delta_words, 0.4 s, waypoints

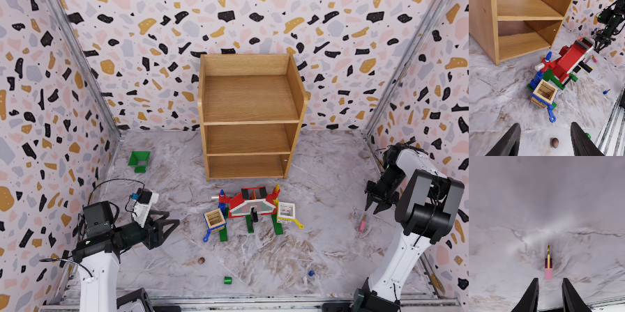R 492 822 452, -11 97 -21, 87 -1 -50, 23. L -168 690 343, 73 38 57, 69 -36 -63, 50. Camera 883, 1 77 64, 100 -2 0

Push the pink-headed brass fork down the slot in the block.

R left 2 down 2 near 3 tipnear 1 tipleft 1 open 1 L left 1 away 1 tipaway 0
